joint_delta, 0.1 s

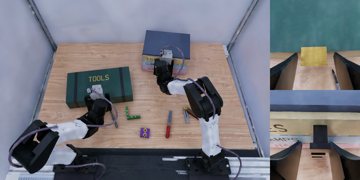R joints 28 123 72 28 33 12, 530 -128 68, 93 -13 -34, -13 -99 2, 48. L joints -35 73 17 28 -39 -19, 305 214 77, 92 13 -37, 14 -99 0, 65. Camera -176 13 974, 52 2 -85, 1 -100 -1

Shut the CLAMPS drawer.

R510475451539507503499 L456399512353462469501
